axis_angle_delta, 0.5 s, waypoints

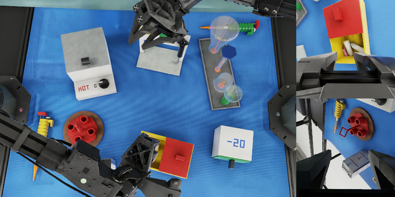R 130 30 235, -29 72 -63, 15 -62 -77, 45. L -134 -1 111, 31 -34 -89, -83 36 -43, 32. Camera -180 4 819, 27 0 -96, 3 -100 1

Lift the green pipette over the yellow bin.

right position: 7.9 -13.3 -1.4; rotation: -0.51 0.35 -0.78 36.4; gripper: 4.7
left position: -0.1 0.0 0.0; gripper: 3.3
